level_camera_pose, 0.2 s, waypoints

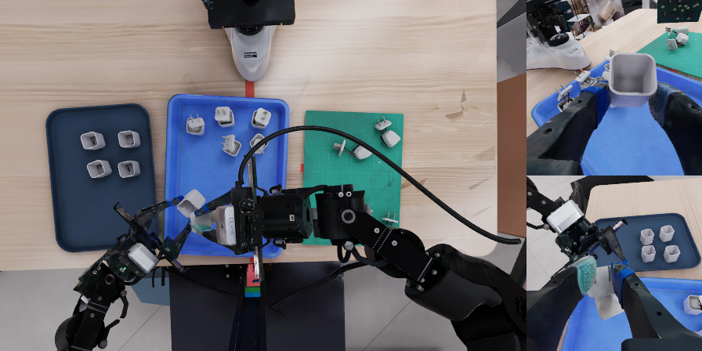R -83 470 -76, -93 35 -9, -7 9 99, 15. L -122 579 -69, 74 7 67, 65 19 -73, 31. Camera 724, 2 100 -3, 100 -2 0
R479618231407535491493509599015 L470645233574507567565519427031

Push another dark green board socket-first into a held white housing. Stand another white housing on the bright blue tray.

R476618228405529487490511599000 L475643232580504560558523422000
